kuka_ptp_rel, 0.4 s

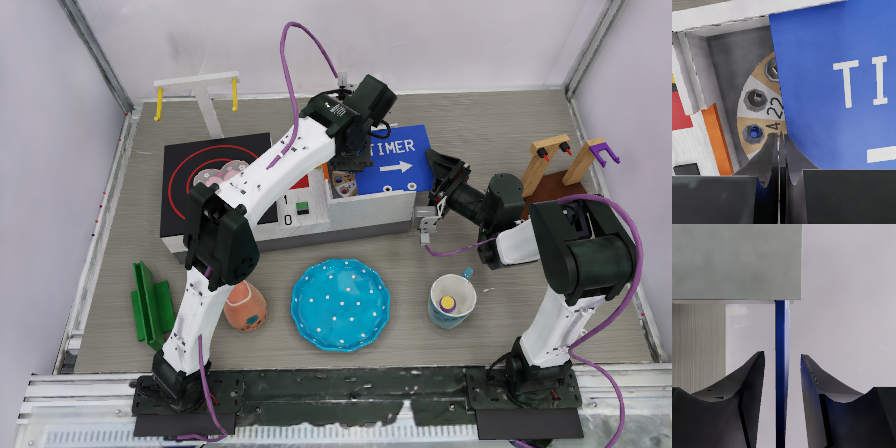R joints 8 102 29 69 -41 -91, 414 -161 153, 65 76 -3, 3 1 100, 25. L joints -43 128 127 -62 -21 -34, 407 -4 159, 56 -2 -83, -5 -100 -1, 0. Camera -193 7 938, 51 2 -86, -1 -100 -3

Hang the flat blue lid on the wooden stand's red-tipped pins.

R: PTP_REL {A1 0.03, A2 -0.14, A3 -0.05, A4 -0.09, A5 0.04, A6 -0.02}
R: GRIP(0.0)
L: PTP_REL {A1 2.45, A2 -7.13, A3 -2.68, A4 -2.37, A5 2.02, A6 3.32}
